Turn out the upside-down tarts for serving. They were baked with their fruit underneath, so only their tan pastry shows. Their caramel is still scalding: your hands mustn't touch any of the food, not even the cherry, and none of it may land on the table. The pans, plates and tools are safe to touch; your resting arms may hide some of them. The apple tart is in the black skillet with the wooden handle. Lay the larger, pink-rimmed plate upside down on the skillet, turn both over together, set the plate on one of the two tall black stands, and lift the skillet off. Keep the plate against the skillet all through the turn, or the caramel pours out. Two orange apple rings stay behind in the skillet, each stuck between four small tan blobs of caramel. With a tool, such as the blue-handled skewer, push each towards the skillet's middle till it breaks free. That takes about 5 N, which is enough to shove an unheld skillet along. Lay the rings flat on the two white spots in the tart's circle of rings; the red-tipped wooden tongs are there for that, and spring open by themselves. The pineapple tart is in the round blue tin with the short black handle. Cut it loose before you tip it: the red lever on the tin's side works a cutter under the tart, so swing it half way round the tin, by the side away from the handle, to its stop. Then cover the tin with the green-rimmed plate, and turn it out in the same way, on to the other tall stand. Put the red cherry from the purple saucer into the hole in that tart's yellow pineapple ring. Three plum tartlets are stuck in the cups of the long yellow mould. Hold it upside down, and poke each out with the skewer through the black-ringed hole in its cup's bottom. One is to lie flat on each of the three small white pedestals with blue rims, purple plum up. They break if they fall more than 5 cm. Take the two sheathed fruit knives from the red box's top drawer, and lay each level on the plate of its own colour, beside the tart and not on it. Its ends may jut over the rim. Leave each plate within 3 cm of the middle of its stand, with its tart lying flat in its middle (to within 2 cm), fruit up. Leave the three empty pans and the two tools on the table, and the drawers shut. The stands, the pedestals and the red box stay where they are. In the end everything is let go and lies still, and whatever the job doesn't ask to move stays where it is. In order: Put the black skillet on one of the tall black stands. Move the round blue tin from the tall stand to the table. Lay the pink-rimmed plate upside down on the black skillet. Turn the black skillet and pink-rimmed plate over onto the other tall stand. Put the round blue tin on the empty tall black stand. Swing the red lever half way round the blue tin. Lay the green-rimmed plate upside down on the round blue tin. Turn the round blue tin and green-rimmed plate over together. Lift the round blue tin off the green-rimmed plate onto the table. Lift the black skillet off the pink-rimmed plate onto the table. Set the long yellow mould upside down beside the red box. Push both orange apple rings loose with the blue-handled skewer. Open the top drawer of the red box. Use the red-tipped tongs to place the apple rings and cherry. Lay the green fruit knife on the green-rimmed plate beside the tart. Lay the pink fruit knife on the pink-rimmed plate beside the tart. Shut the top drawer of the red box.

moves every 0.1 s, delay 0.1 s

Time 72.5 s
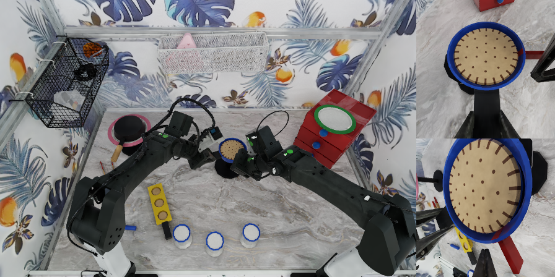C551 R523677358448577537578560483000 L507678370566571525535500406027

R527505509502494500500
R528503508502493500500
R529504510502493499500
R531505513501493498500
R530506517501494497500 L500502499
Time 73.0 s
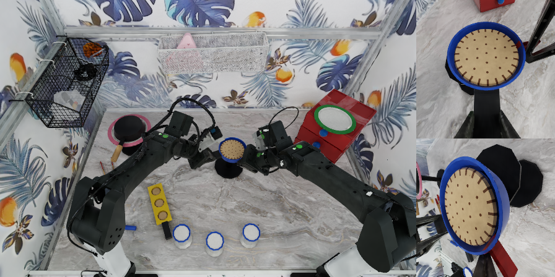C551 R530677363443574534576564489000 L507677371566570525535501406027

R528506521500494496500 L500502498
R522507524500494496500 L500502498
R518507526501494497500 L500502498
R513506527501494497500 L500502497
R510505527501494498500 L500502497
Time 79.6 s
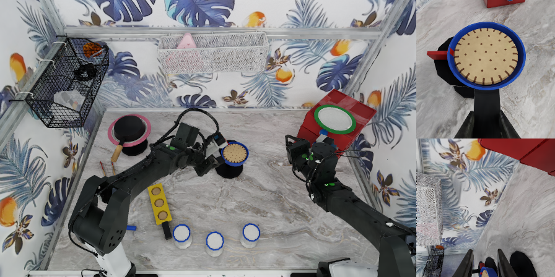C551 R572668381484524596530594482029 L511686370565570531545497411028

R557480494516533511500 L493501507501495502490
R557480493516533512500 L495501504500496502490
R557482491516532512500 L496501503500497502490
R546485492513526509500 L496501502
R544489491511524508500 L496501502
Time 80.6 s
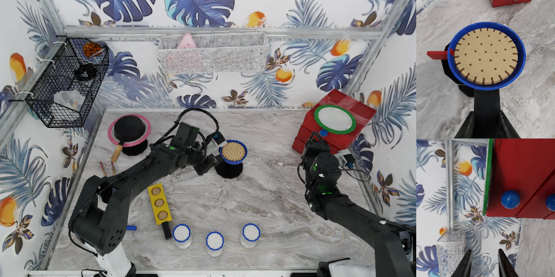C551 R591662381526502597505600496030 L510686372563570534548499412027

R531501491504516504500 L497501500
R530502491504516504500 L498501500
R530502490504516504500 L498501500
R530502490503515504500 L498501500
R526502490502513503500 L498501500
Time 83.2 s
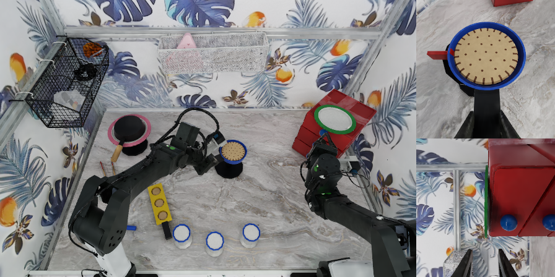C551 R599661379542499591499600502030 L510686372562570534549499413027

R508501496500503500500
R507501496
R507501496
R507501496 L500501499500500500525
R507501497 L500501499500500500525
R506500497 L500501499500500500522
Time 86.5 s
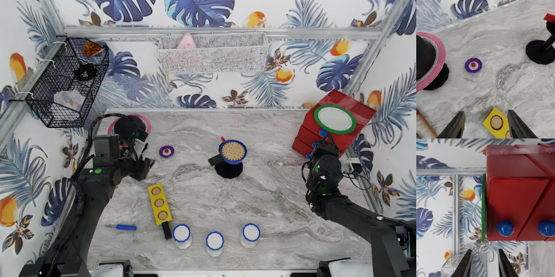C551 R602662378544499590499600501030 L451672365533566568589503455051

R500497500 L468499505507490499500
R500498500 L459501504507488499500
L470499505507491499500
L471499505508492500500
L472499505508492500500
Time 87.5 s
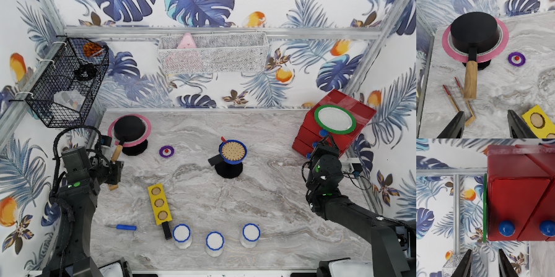C551 R602662378544499590499600502030 L425676364510561578599506484051

L489501506505498500500
L490502505505499500500
L492501506505499500500
L492502506505499499500
L492502506504499499500
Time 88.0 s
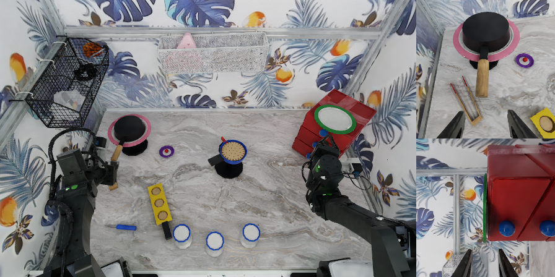C551 R602662378544499590499600502030 L420676364505559580599507489051

L492502506504499499500
L495502506504500499500
L498502506503501500500
L500502505503502500500
L500501505503502500500
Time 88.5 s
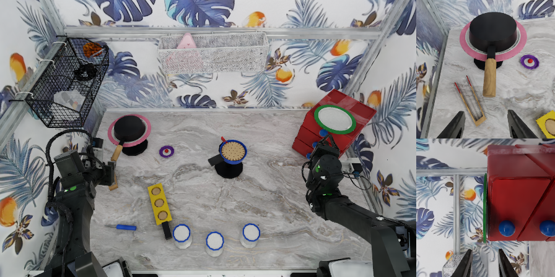C551 R602662378544499590499600502030 L418677364503559581599507491051

L500501505503502500500
L500501505503502499500
L500501505503502499500
L501501505
L502501504
L502501504
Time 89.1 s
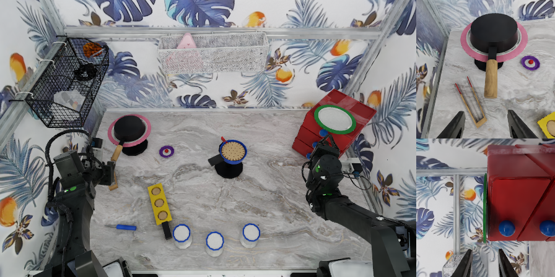C551 R602662378544499590499600502030 L418677365503558582599507492051

L502501503
L502501503
L502501503
L502501503
L502501503
L502501503
L501501503
L501500502
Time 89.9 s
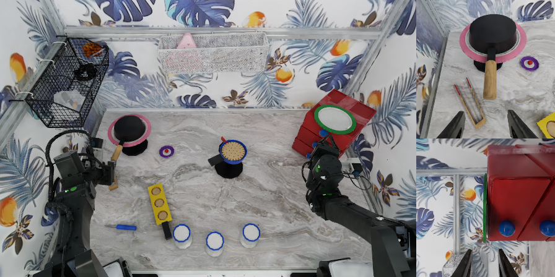C551 R602662378544499590499600502030 L418677365504557582599506491051

hold
hold
hold
hold
R505499507500502501500
R508498513
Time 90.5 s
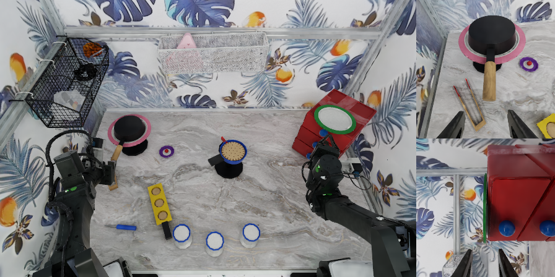C551 R602662378545498590499600502030 L418677366505556582599506490051

R510499516499503501500
R506505512
R504507510498502501500
R504509509497501501500
R505508510498502501500
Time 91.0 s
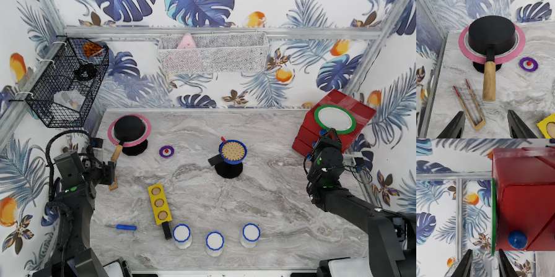C551 R605659383548497588499600504030 L418677366505556583599506490051

R505507509
R504508509
R504507509498501501500
R504505508
R502505506
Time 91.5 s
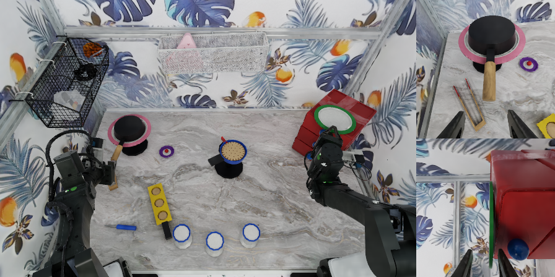C551 R607660386550498587499600503030 L418677366505556583599506490051

R501507504
R500509503
R499509502
R499509502
R499509502
R499509502
R499509502
R499509502
R499508502
R499506501
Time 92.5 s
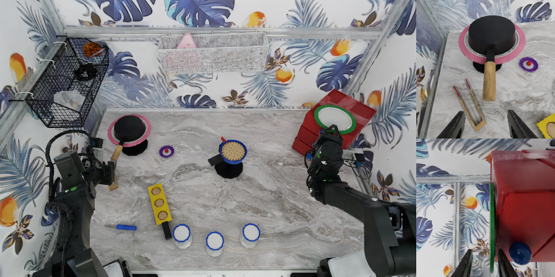C551 R608660387550498586499600503030 L418677366505556583599506490051

R499504501
R499503500
R500503500
R500503500
R499503500
R499503500
R499503500
R500503500
R500503500
R500503500
R499503500
R499503500
R499502500
R500503500
R500502500499501500470
R500502500499501500470
R500502500499500500489
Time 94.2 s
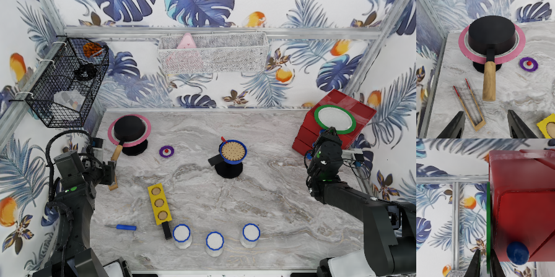C551 R608661387550500586498600501004 L418677366505556583599506490051

hold
R500498500
R499498500
R499491500
R500483500
R497472499500500498497
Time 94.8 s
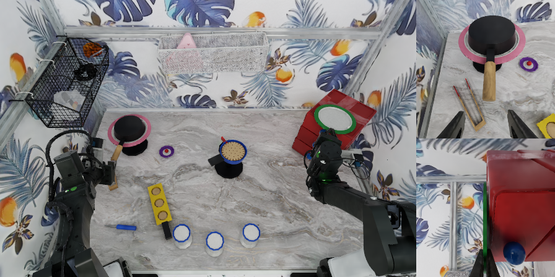C551 R608662387550501586498600500004 L418677366505556583599506490051

R495462496501500495497
R488461493500500488497
R482466491498501481497
R478476491495501476497
R479479490495502473497
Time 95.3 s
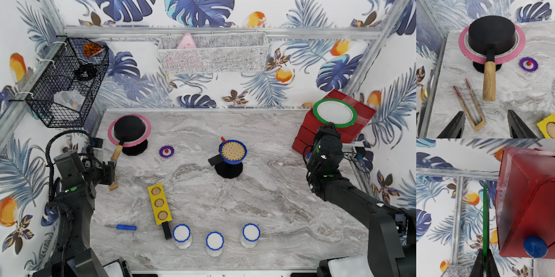C551 R603654387549499587509600496004 L418677366505556583599506490051

R481477488496502472497
R481478487497503472497
R481482486497503471497
R481484486497503471497
R481486487496503471497
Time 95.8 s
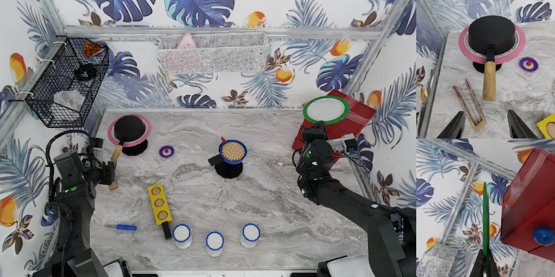C551 R593650385546490588543589488004 L418677366505556583599506490051

R481488488496503472497
R480491489495503472497
R480493489495502472497
R480494489495502471497
R480494489495502471497
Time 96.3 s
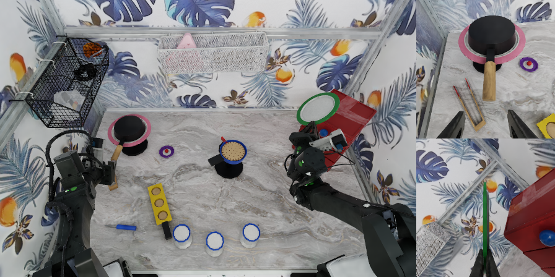C551 R585648382541482589570569481004 L418677366505556583599506490051

R479495489495502471497
R478495489495502472497
R479496489495502472497
R479497489495502472497
R479499489495502472497
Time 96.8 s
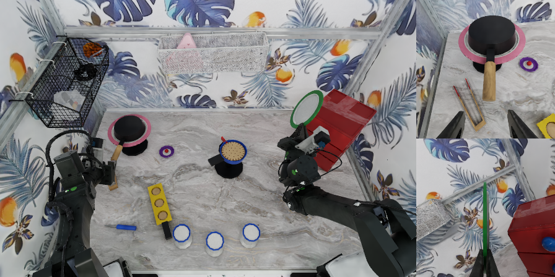C551 R576648380534477591589540477004 L418677366505556583599506490051

R479500490495502472497
R479500490495502472497
R479500489495502472497
R479501489495502472497
R479503489495502472497
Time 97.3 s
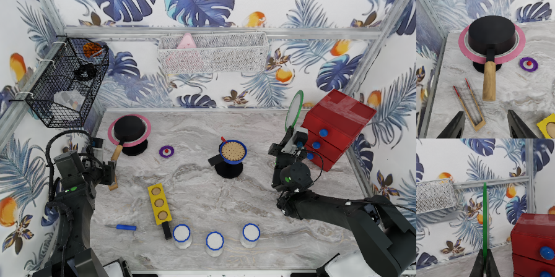C551 R568649377526475593597510476004 L418677366505556583599506490051

R480504490495502472497
R480505490495501472497
R480505490495501473497
R479505490495501473497
R478506490495501473497
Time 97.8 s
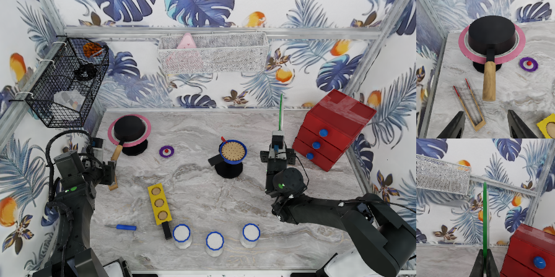C551 R559651375517476596594475477004 L418677366505556583599506490051

R479508490494501473497
R479509491494502473497
R479510491494502472497
R478513492493502472497
R478512493493502472497
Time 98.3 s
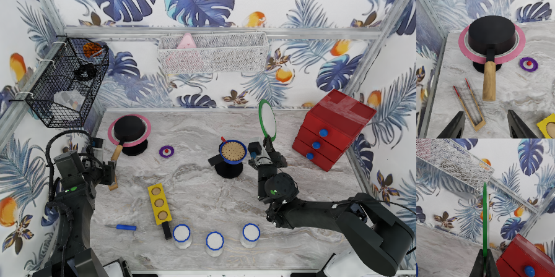C551 R549654372509480598579441481004 L418677366505556583599506490051

R479511493494502472497
R478510494494501473497
R478509494494501473497
R477508494494501473497
R478509494495501473497
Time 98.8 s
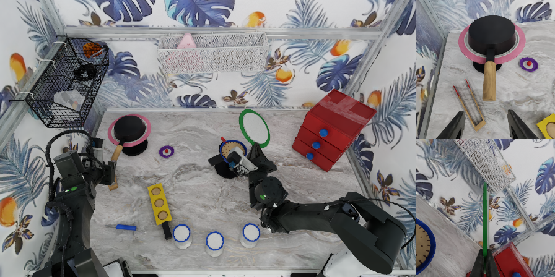C551 R541659369503487599557418487004 L418677366505556583599506490051

R478511494494502473497
R478513494494502473497
R478513494494502474497
R479514494494501474497
R481514494495502475497
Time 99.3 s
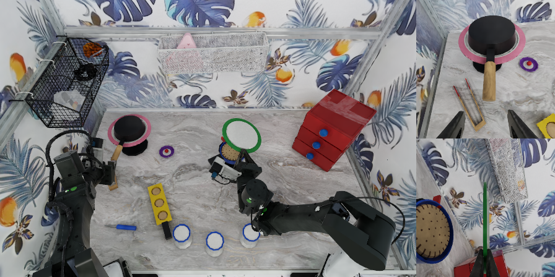C551 R530665367499496600523403496004 L418677366505556583599506490051

R486510496496502481497
R492510497498502487497
R497509498499501493497
R498508498500501496497
R498507498
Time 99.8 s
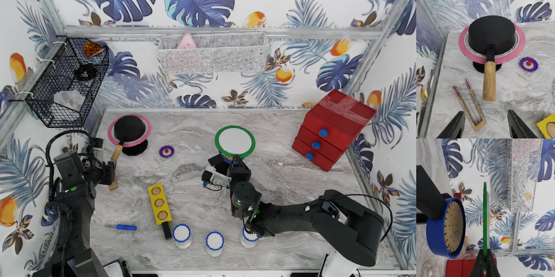C551 R527670366499501600505400501004 L418677366505556583599506490051

R498506497501501499497
R499504497
R499503497502500501497
R500501497
R500500497
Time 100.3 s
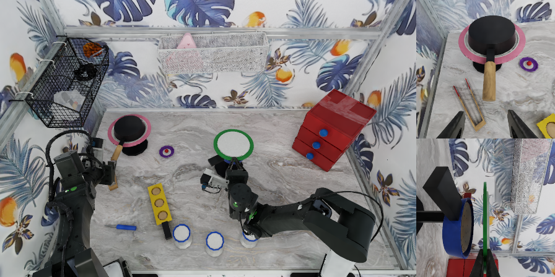C551 R526674366499503600501400503004 L418677366505556583599506490051

R501498497
R501497496
R501497496
R501498496
R501498496
R501498496
R501498496
R501498496
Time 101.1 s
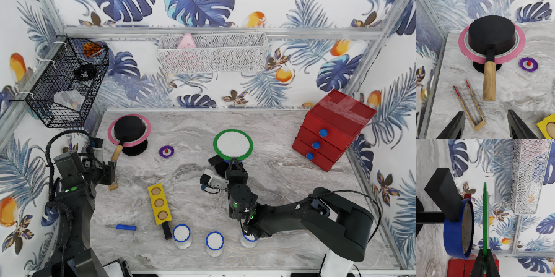C551 R525674366499502600502400502004 L418677366505556583599506490051

R501498497
R502498499
R501499500
hold
hold
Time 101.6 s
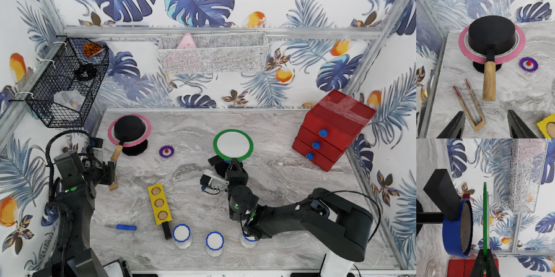C551 R525674365499501600503400501004 L418677366505556583599506490051

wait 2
R502507499500501499497
R502512498
R503514498
R502511498
R501506498
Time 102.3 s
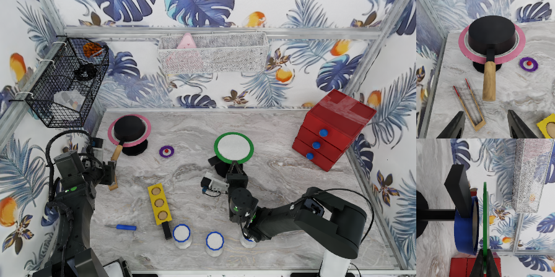C551 R526678365500501600501400501004 L418677366505556583599506490051

R500505499
R500504499
R500505499
R500505499
R499504499
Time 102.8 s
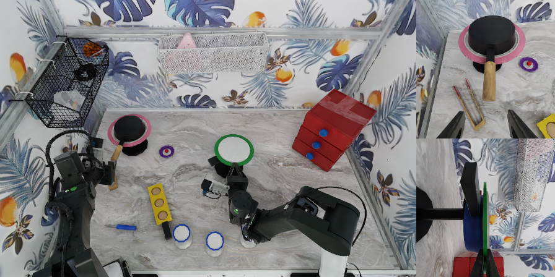C551 R527681365500501600502400501004 L418677366505556583599506490051

R499502499
hold
hold
hold
hold
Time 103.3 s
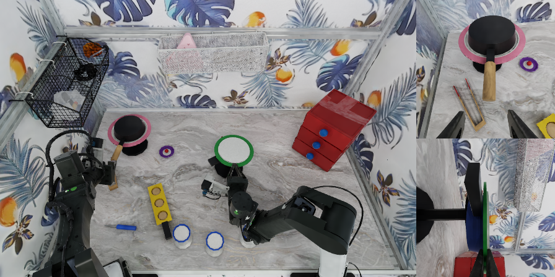C551 R526681365500500600502400500004 L418677366505556583599506490051

R500500500499500499540
R500500500499500499540
R500501500499500499540
R500501500499500499524
R500501500499500499516
R500501500499500499505
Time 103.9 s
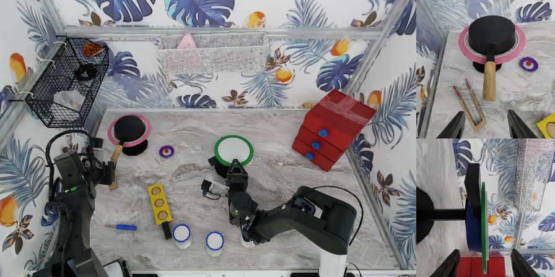C551 R526681365500500600502400500063 L418677366505556583599506490051

hold
hold
hold
R500505504
R500507508
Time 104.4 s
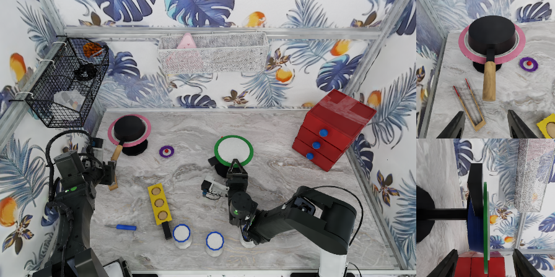C551 R526682365500501600501400501065 L418677366505556583599506490051

R500508509
R499507511
R499502513
R497498514502499503500
R496498512502499503500
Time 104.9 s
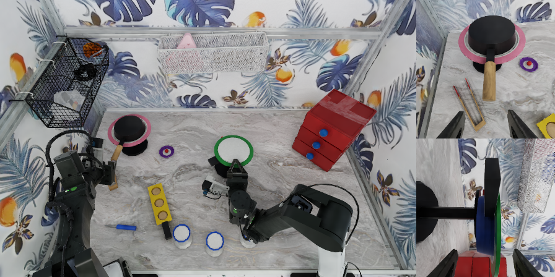C551 R527684367501502600499400502065 L418677366505556583599506490051

R496499511
R497498512
R497497512
R497498509
R497500506
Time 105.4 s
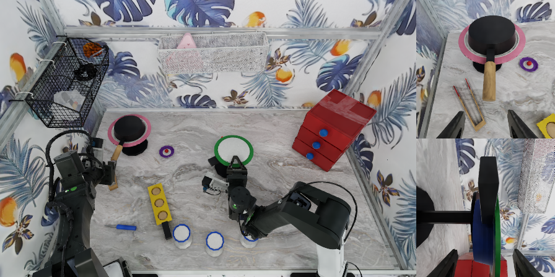C551 R527684369501502600500400502065 L418677366505556583599506490051

R497500505
R497500505
R497500505
R497500505
R497500505
R497499505
R498499504
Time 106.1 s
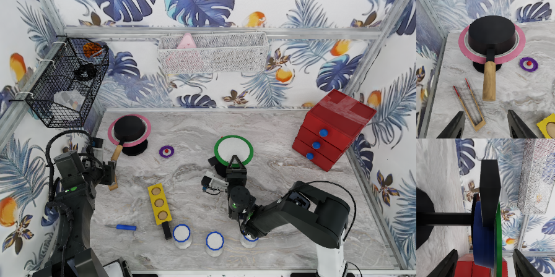C551 R527684370501502600500400502065 L418677366505556583599506490051

R499498503
R499498503
R499498503
R499498503
R499498503
R499499503
R499499501
hold
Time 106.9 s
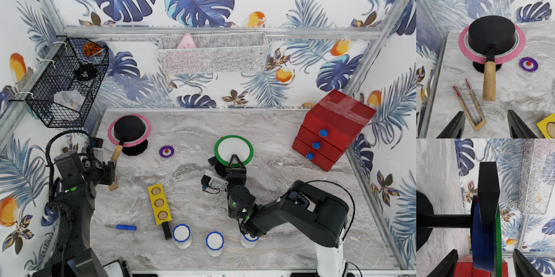C551 R526684371500501600501400501065 L418677366505556583599506490051

hold
hold
R500499500500499500460
R500499500500499500460
R500500500500500500460
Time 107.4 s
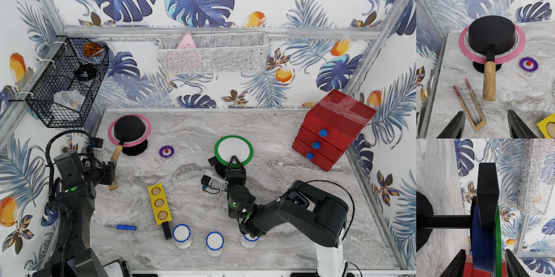C551 R526684371500501600502400501028 L418677366505556583599506490051

R501500500500500500472
R501500500500500500473
R501500500500500500473
R501493500
R501486500
R501477500
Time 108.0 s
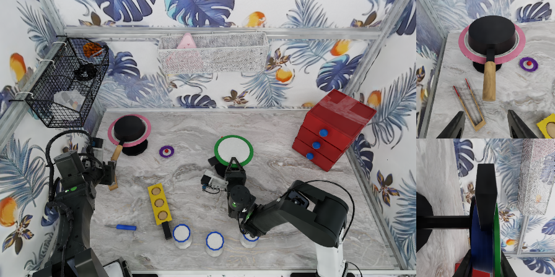C551 R526684371500501600501400501028 L418677366505556583599506490051

R501469500
R501456500501500505490
R500444500502500511490
R500444501503500520490
R500450500503500526490
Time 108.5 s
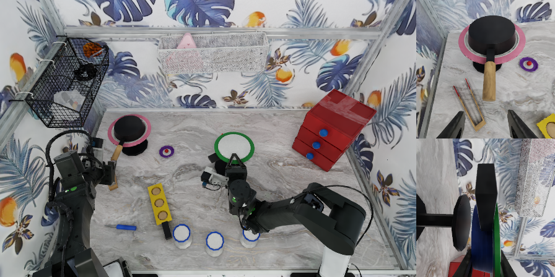C551 R526676371499503600502400503028 L418677366505556583599506490051

R501464500502500528490
R502472499502500529490
R502472499502500531490
R502467499504501534490
R502463499504501536490
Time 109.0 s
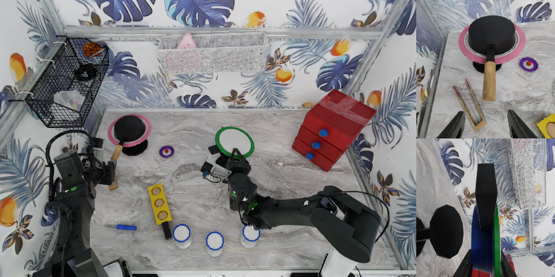C551 R526671371499505600531405505028 L418677366505556583599506490051

R502461499505501536490
R502463499505501536490
R502464499505501536490
R502466498505501536490
R503465498505501536490
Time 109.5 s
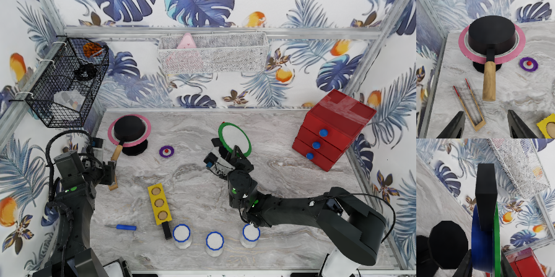C551 R525668372499505600559419505028 L418677366505556583599506490051

R503465498505500537490
R503464498505500537490
R503465498505500537490
R503465498505501536490
R503467498505501536490
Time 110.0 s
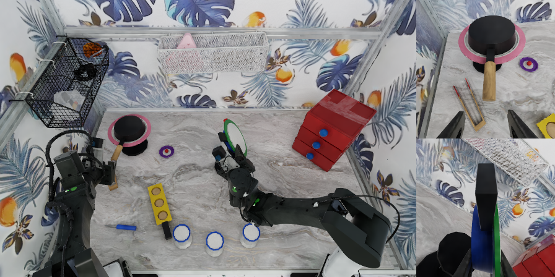C551 R525666371498504600585447504028 L418677366505556583599506490051

R503467498505501536490
R503468498505501536490
R503468498505501536490
R503468498505501537490
R503468497505501537490
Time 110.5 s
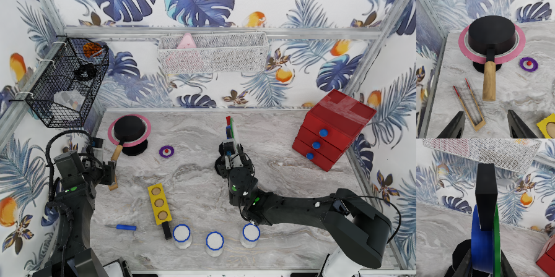C551 R525665372499504600597475502028 L418677366505556583599506490051

R503469497505500537490
R503469497505500536490
R503471497505501536490
R503472497505501536490
R503473498505501536490
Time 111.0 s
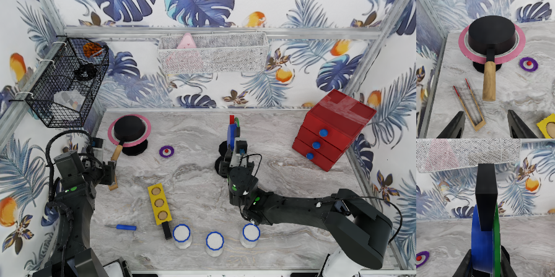C551 R524665372499504600599510501028 L418677366505556583599506490051

R503474498505501536490
R503475498505501536490
R502476497505501535490
R502478498505501535490
R503479498505501535490
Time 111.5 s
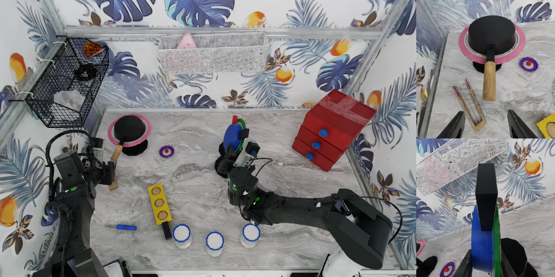C551 R524665372499504600590543499028 L418677366505556583599506490051

R503481498505501536490
R503483498505501535490
R502486498505501535490
R503490498504501534490
R502494498504501533490
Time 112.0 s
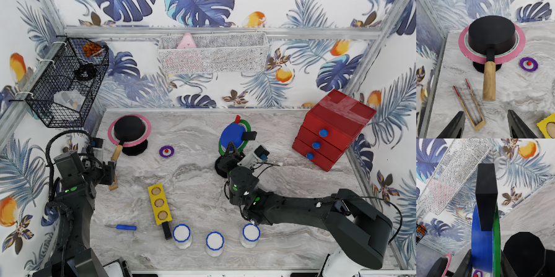C551 R523664372499502600568573499028 L418677366505556583599506490051

R503498498503501532490
R503501498503501532490
R504502497502501532490
R503502497503501532490
R503502498503501532490
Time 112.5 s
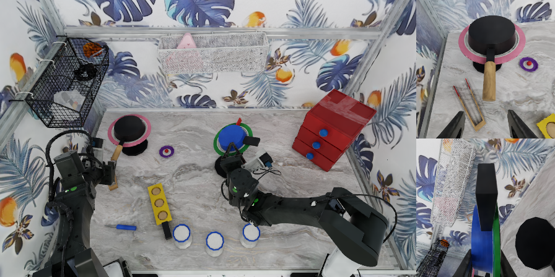C551 R523666372499501600538592499028 L418677366505556583599506490051

R503505498503501531490
R504507498502501531490
R504508497502501525490
R504507498503501518490
R503505498503501512490
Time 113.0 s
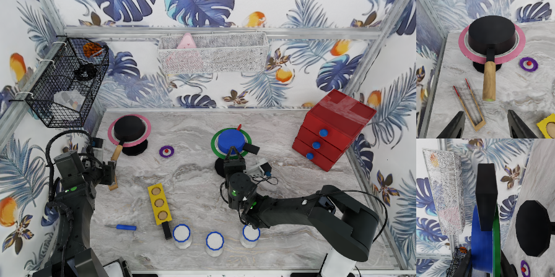C551 R523671372499502600508600498028 L418677366505556583599506490051

R503503498503501508490
R503500497503501506490
R504500497503501506490
R503501498503501505490
R503502498502501504490
